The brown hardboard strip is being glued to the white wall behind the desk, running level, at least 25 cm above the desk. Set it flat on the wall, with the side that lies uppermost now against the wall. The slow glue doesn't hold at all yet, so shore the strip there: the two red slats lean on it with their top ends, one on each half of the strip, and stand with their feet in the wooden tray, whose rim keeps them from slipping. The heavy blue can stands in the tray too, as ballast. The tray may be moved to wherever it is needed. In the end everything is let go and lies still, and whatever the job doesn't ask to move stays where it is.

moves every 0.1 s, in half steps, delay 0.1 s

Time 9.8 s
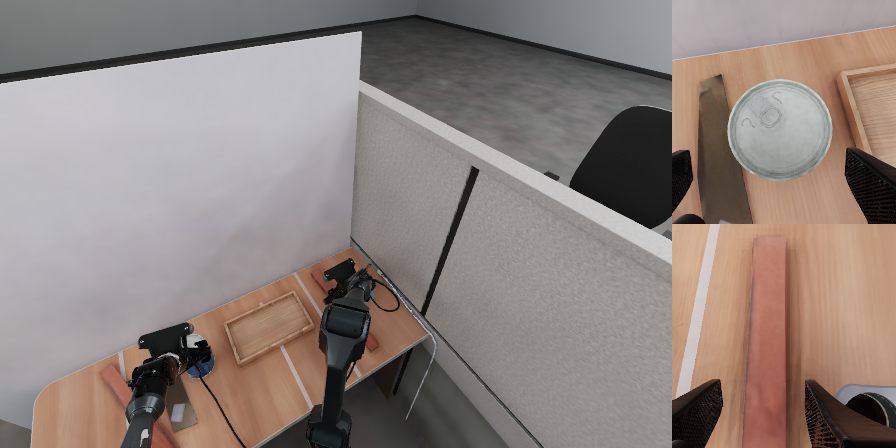C543 R506728406471585544584501554056 L402707344479582554593500536100

hold
hold
hold
hold
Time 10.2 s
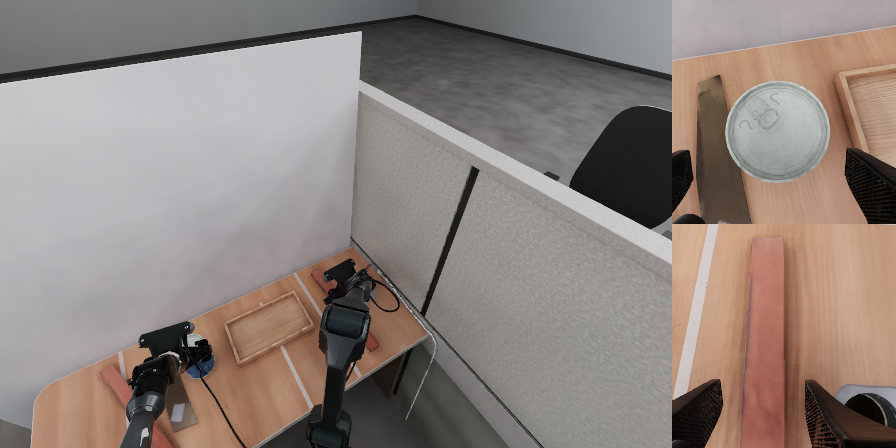C543 R506728406471585544584500554056 L402707344480582554593500536100

hold
L498520512
L498540524
L491556536
L488564542
L488558534
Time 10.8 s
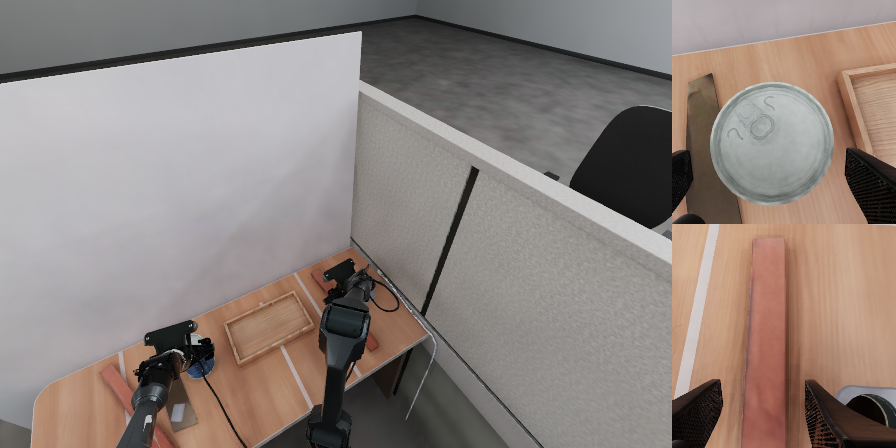C543 R506728406471585544584500554056 L402713348480583552593500536100

L492548527
L495534518
L495526513
L497516505504500500460
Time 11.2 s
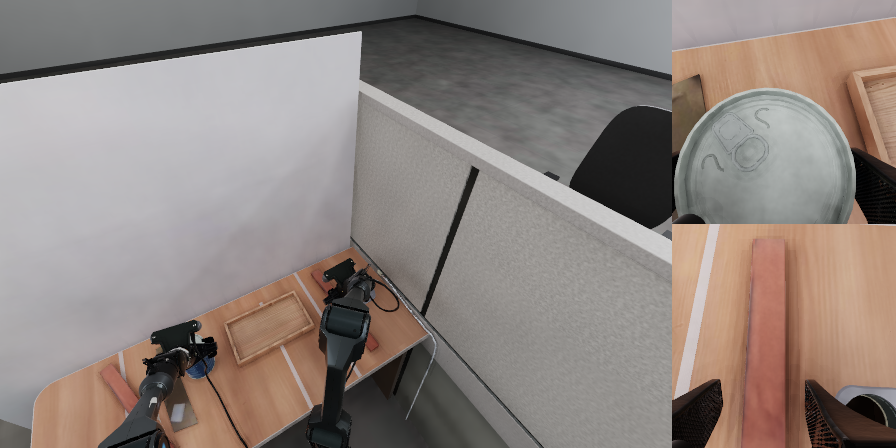C543 R506728406471585544584500554056 L400721352480583553593500536100

L499508502504500500460
L501504498502500501460
L499504497502500501460
L499504497502500501460
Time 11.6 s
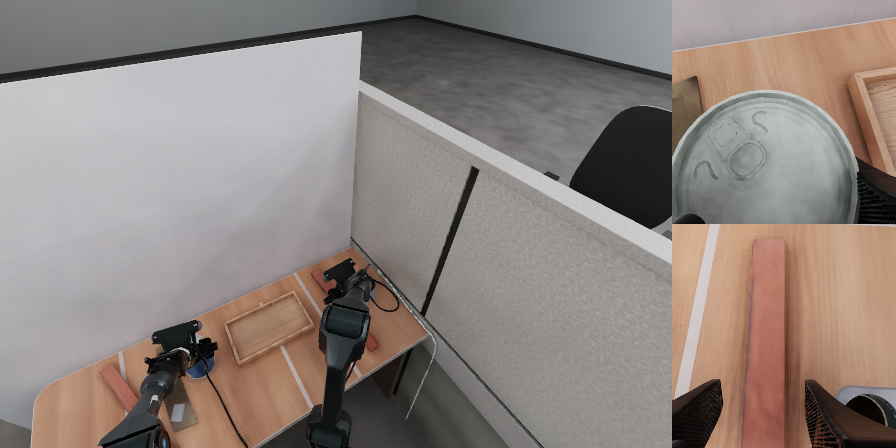C543 R506728406471585544584500554056 L400722353480582553593500536082

L499504497503500499460
L501486498
L499468497
L499442497
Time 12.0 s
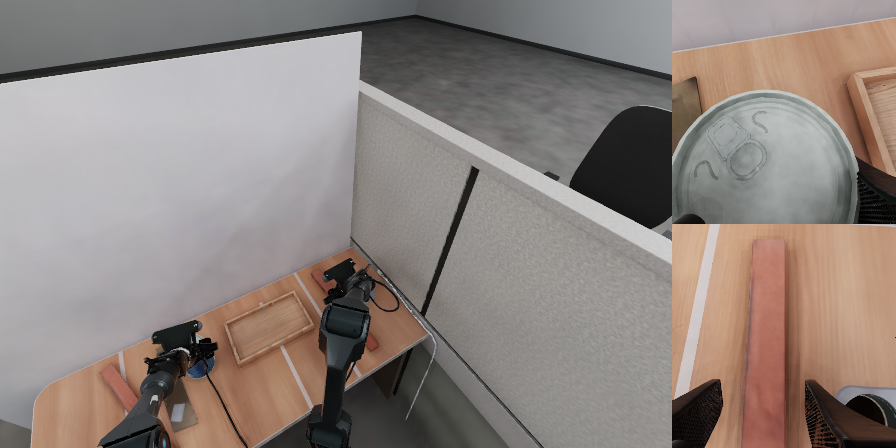C543 R506728406471585544584500554056 L400722353480582553594500535082

L498416499
L496420507506500501490
L492426518513500505490
L489436524517500507490
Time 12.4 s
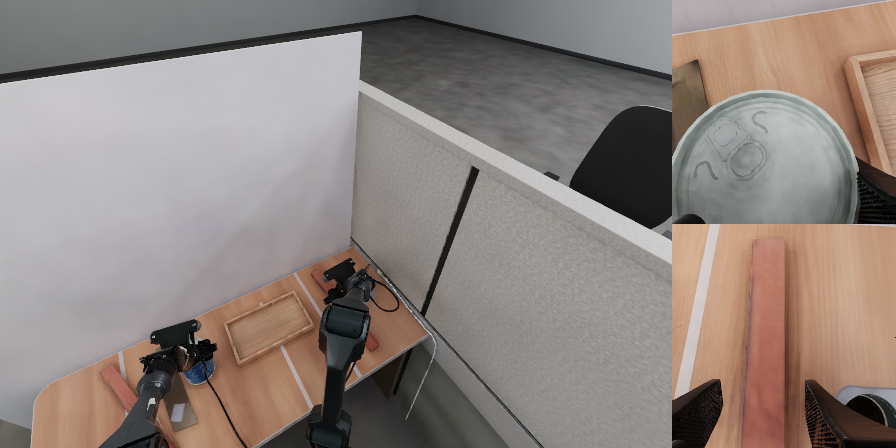C543 R506728406471585544584500554056 L402719349483587547594500535082

L489444524517500507490
L489446524518500505490
L488444525519498506490
L490452522515500506490
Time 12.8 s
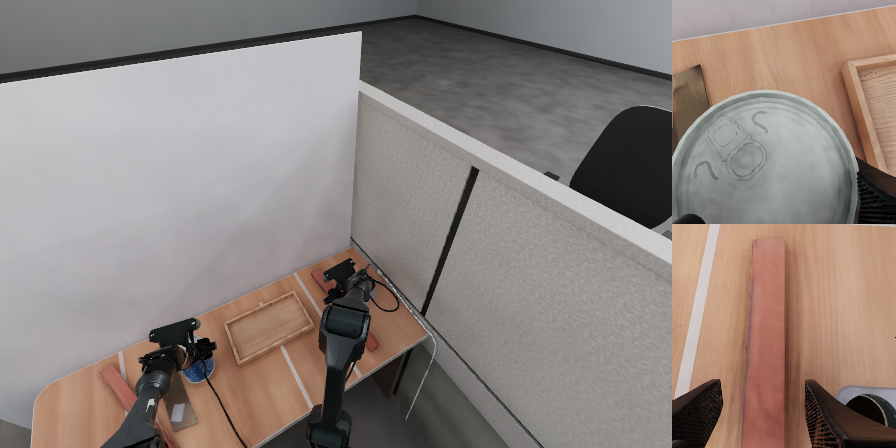C543 R506728406471585544584500554056 L401717350482586548594500535082

L493468517511500504490
L495484509506500501490
L498496503
hold
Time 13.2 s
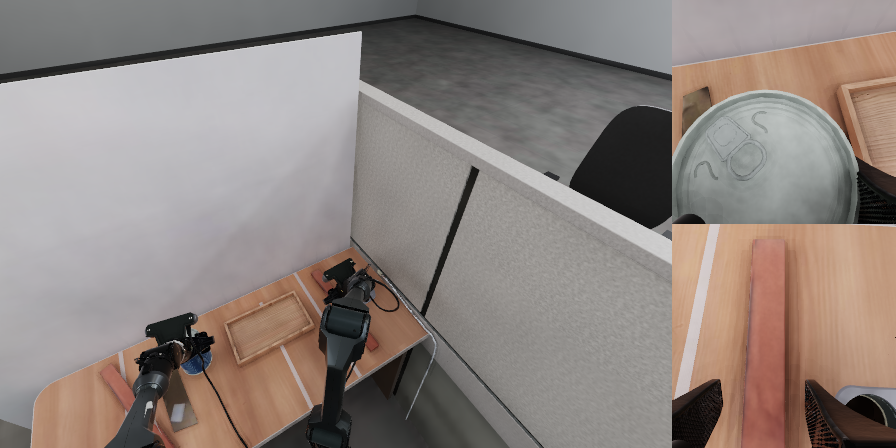C543 R506728406471585544584500554056 L401712352481583552594500535082

hold
hold
hold
hold
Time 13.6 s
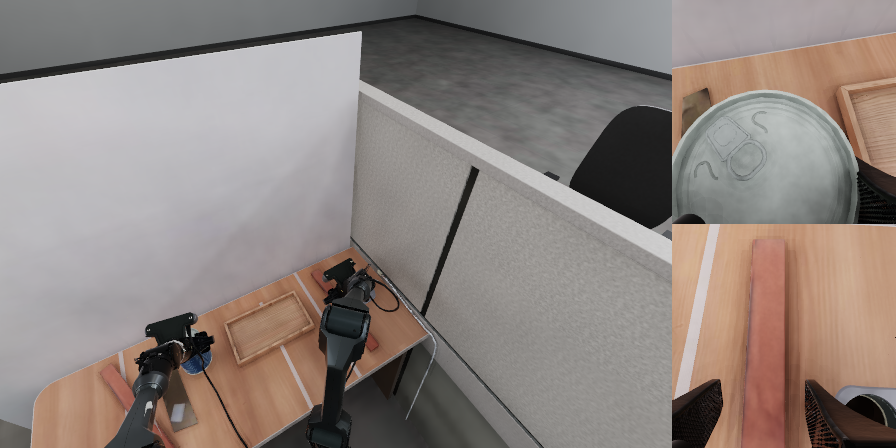C543 R506728406471585544584500554056 L401712353481583553594499535082

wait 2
L519498515500506500490
L537496532498512499490
L571492561498522499490
L600496579495530497490
L621500584493534496490
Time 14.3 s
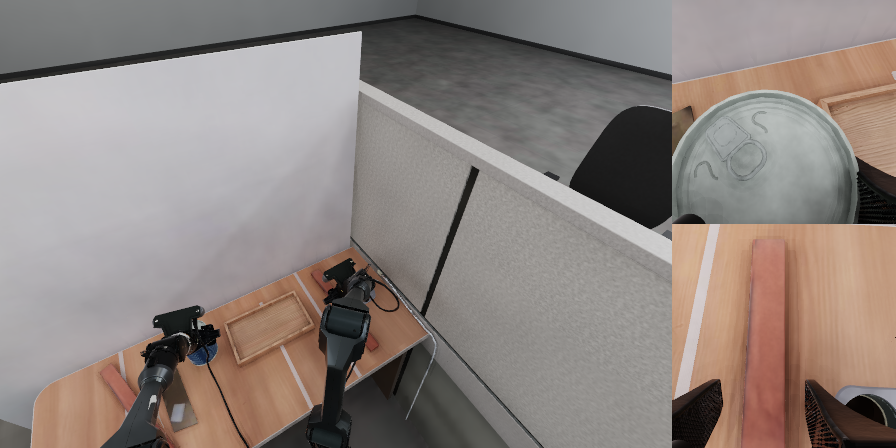C543 R506728406471585544584500554056 L407709360485581556596499528082

L624500581492536498490
L626496578496534500490
L627492576497534501490
L626500573499532502490
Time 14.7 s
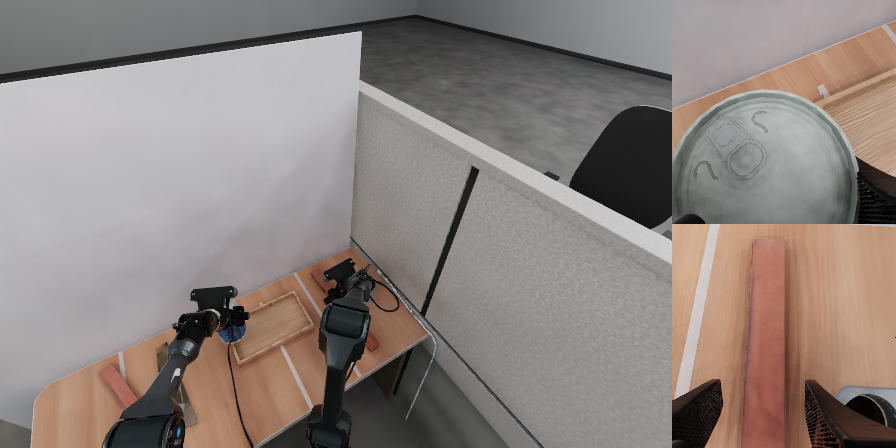C543 R506728406471585544584500554056 L426707375497581558600498508082

L625508572499530502490
L595538551496522503490
L563562531496516503490
L531566510495508502490
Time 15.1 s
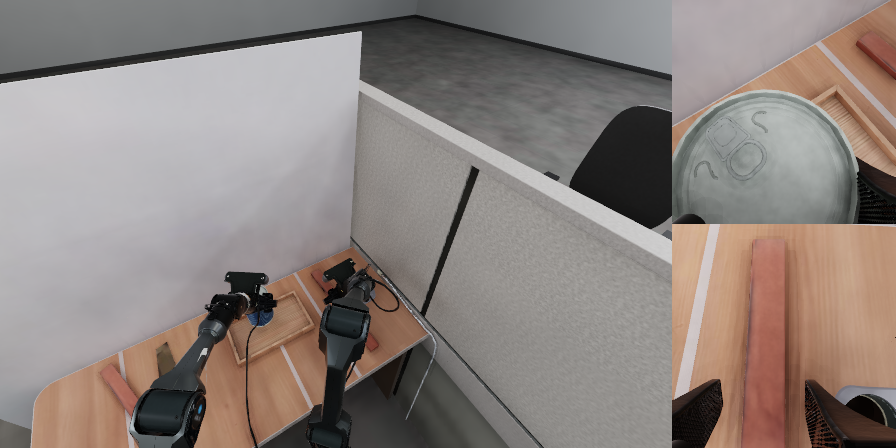C543 R506728406471585544584500554056 L445709387506581559600498492082

L511558504
L504542500
L504532497
L502520497
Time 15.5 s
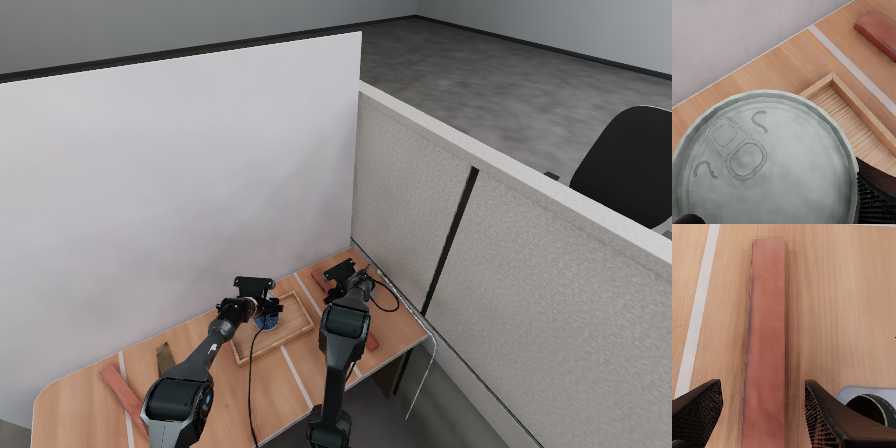C543 R506728406471585544584500554056 L447717388507581558600498491082

L503514495
L503512495
L503512495
L501512494
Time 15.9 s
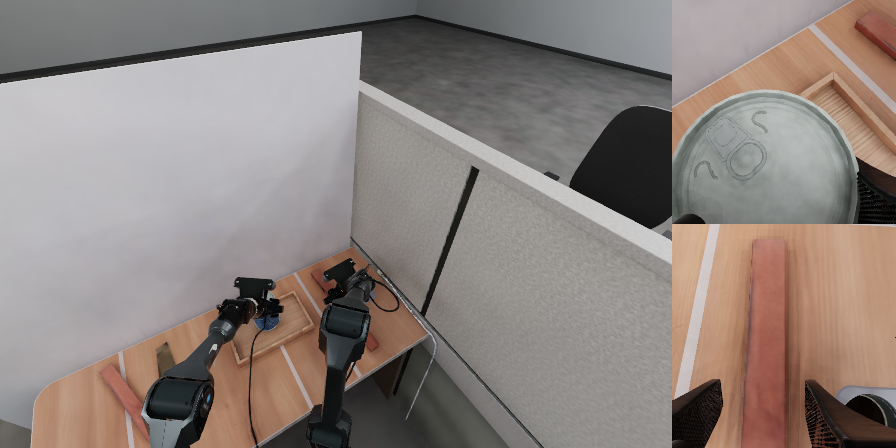C543 R506728406471585544584500554056 L447718388507581558600498491082

L501512494
L501510494
L502508497
hold
hold
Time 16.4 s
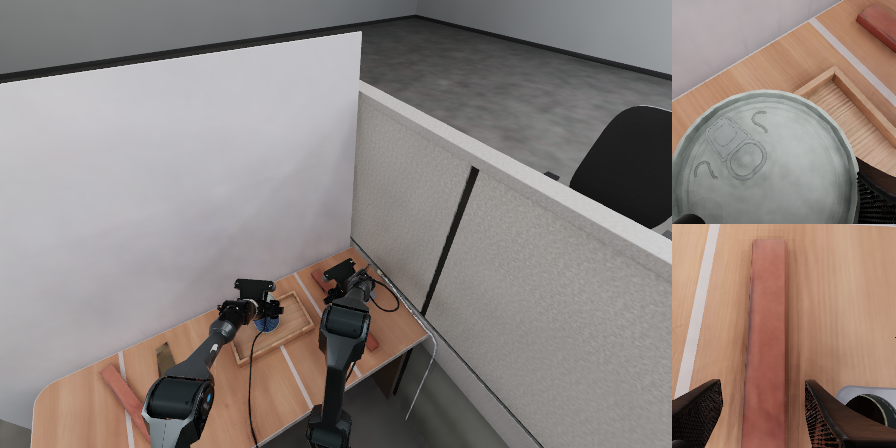C543 R506728406471585544584500554056 L447719388507582557600499491082

hold
hold
L503498499500500500519
L503498499500500500519
L500500500500500500515
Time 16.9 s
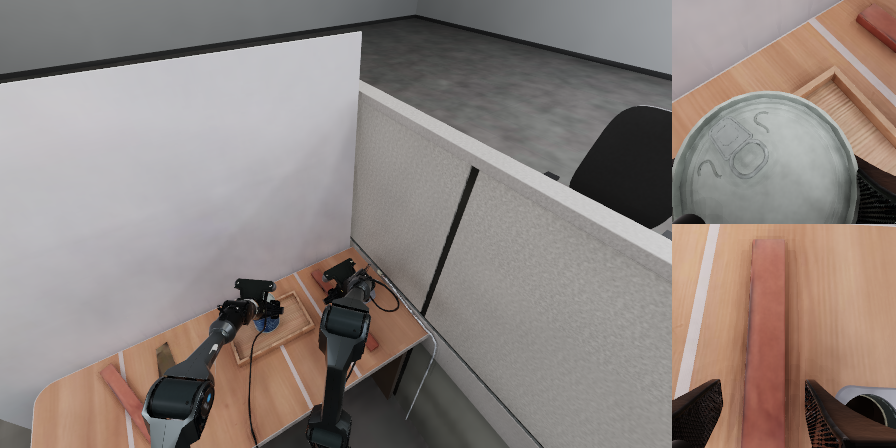C543 R506728406471585544584500554056 L447718388507581559600499490091

L499518490493500501500
L498530483487500502500
L498530483487500502500
L497528485490500501500
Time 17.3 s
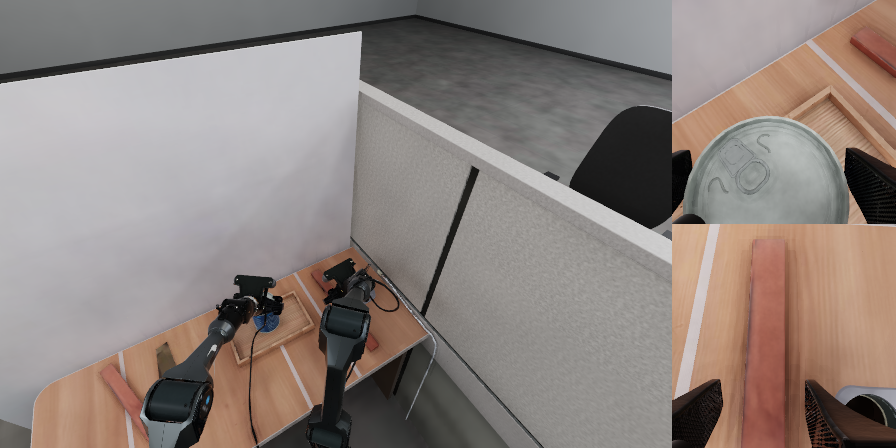C543 R506728406471585544584500554056 L448715390507578562599499490099

L496502475491498500500
L494474465492498498500
L489440450495496497500
L485412441
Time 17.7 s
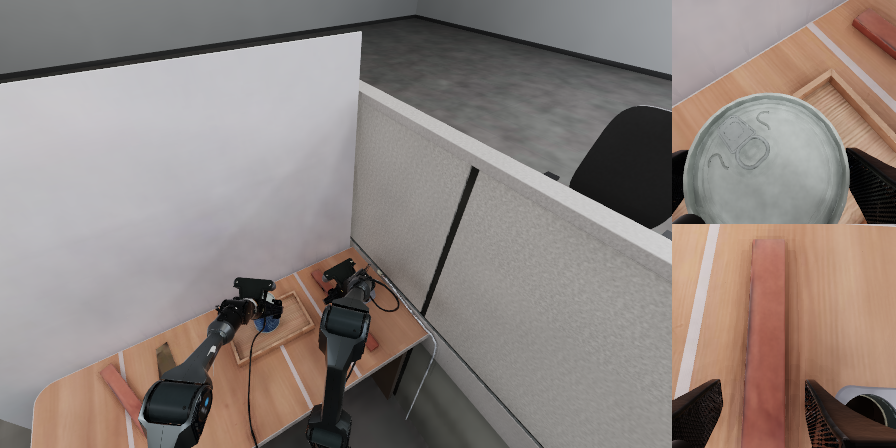C543 R506728406471585544584500554056 L447715386506581558599499490099

L439426441499484497495
L398454441496470495495
L360488442492458493491
L347510442491454492494
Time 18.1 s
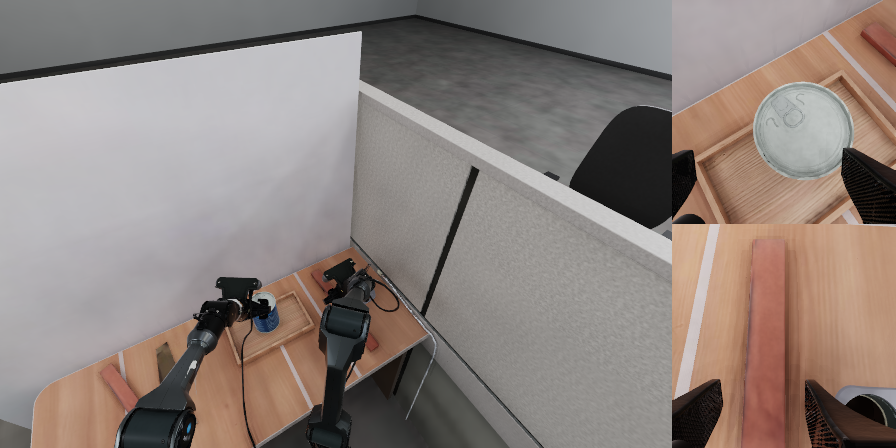C543 R506728406471585544584500554056 L437704377502582558600499499094

L350522437491454492491
L355528432491454492493
L360530426491454495491
L363532421491454495493
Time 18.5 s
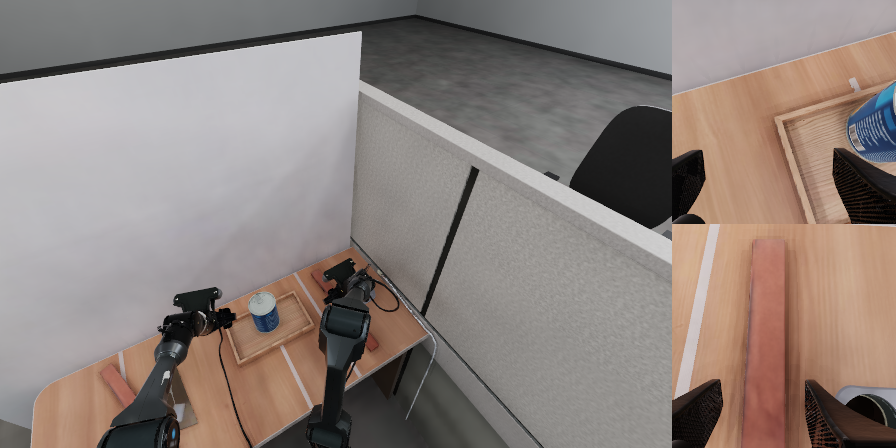C543 R506728406471585544584500554056 L412708367490585551597497525082

L366534416491456495491
L368534412493456496494
L373534408494456499491
L376532406496458500493
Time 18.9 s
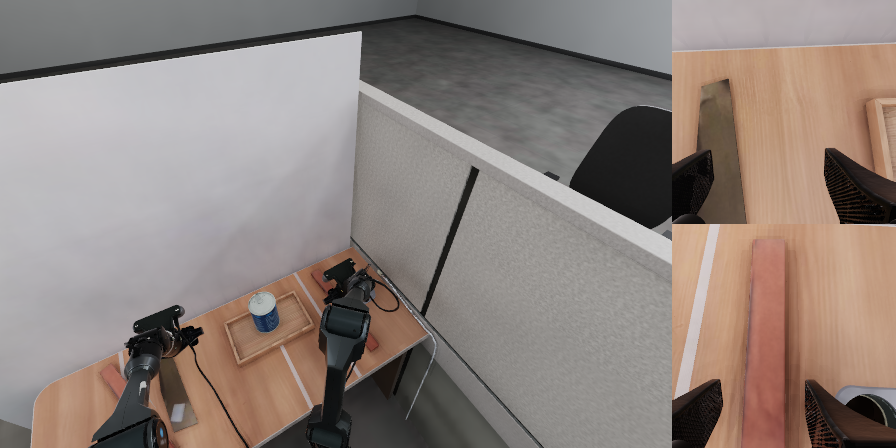C543 R506728406471585544584500554056 L390715352481589541587496549071

L378530399496458503491
L381530394496458503494
L394530402496462503493
L408532410496466503495
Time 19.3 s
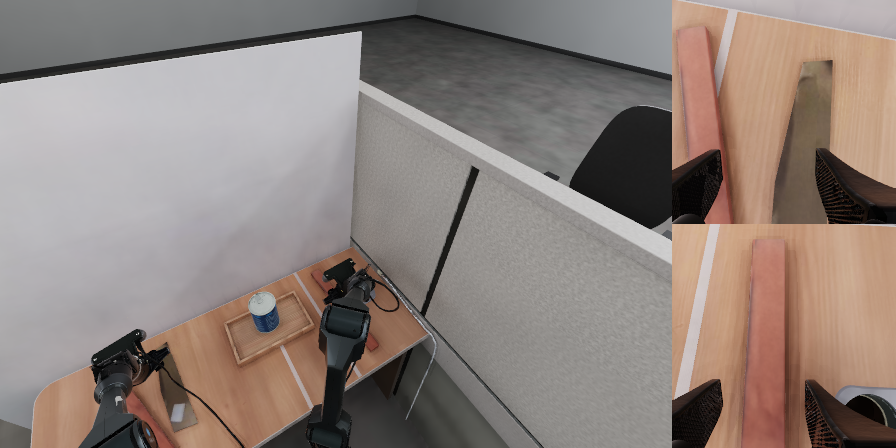C543 R506728406471585544584500554056 L370720336472591532572498569060

L440538439499478502500
L463544463499486502500
L481538485501494503500
L490530494
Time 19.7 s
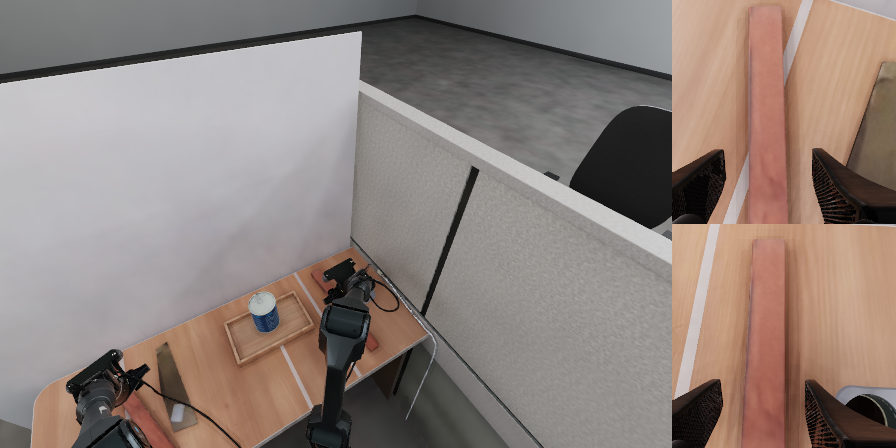C543 R506728406471585544584500554056 L361726326468591527563499578057

L492518498
L493510496
L493504496
L493504496
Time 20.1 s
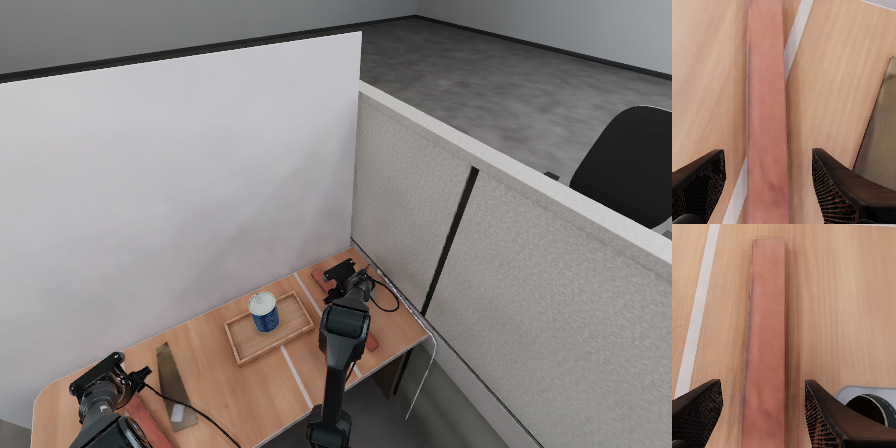C543 R506728406471585544584500554056 L361728326467591527563500577057

L495504497
L495504497
L496504495
L497502496
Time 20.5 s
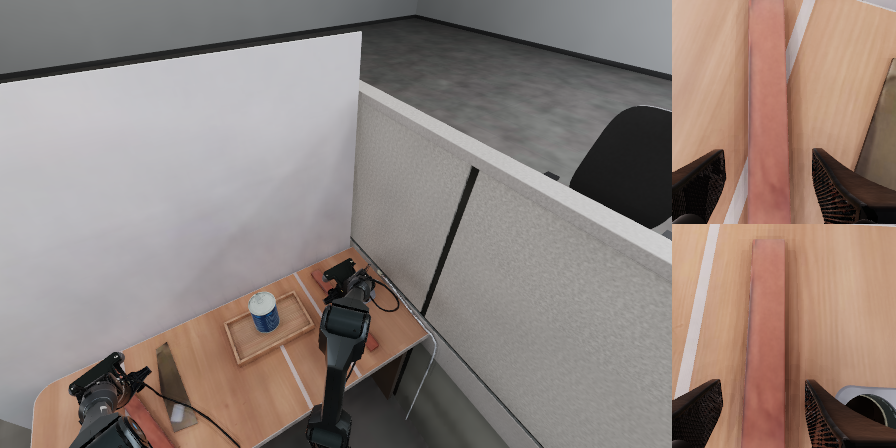C543 R506728406471585544584500554056 L360728326467590527563500578057

hold
hold
hold
L500520500
L501540498
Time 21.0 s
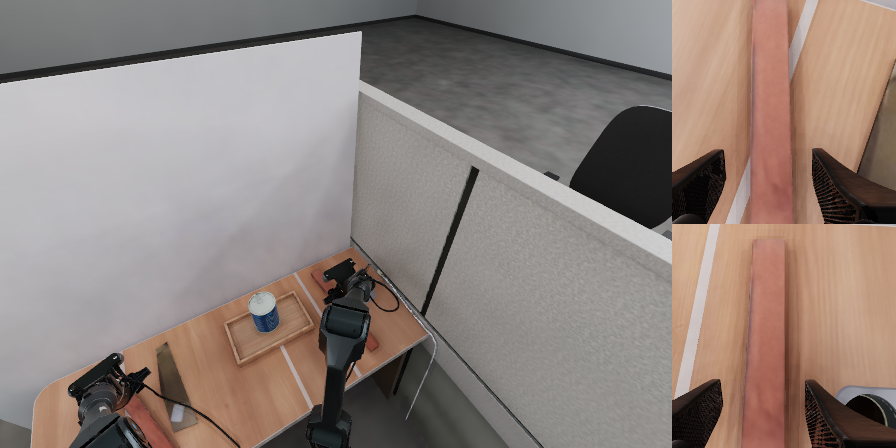C543 R506728406471585544584500554056 L360729325467590527563500578057

L501554498
L499558497
L498546499
L497536501
